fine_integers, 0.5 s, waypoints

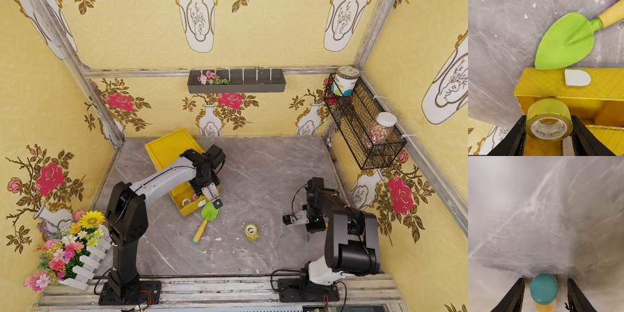R 227 -369 14, 0 -14 -99, 100 1 0, 45. L 352 58 112, 23 3 -97, -51 86 -9, 48. Camera -131 -62 885, 65 0 -76, -1 -100 -2
22656,-36925,1443,21380,21600,-1448,4490,35158,5785,11197,-7831,28031,-438,4812

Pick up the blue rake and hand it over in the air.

22528,-36913,1280,21386,21613,-1468,1247,36507,6023,12385,-7624,27450,-657,4361
